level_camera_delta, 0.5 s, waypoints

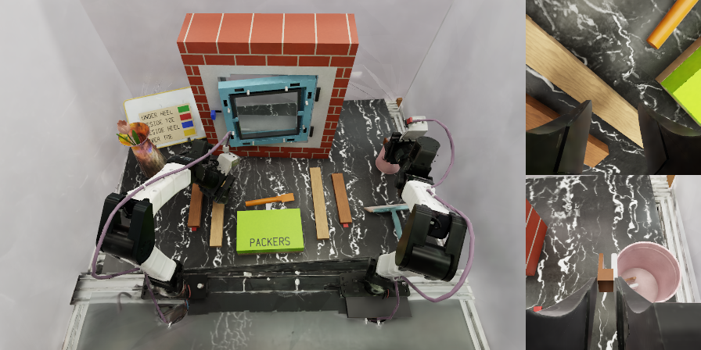R 395 791 592, 0 29 96, 100 3 -1, 19. L -173 889 464, 41 89 22, 73 -17 -67, 47. Camera 964, -3 85 52, 100 4 0

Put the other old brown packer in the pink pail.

R551517512504497497481 L552482501523538479499
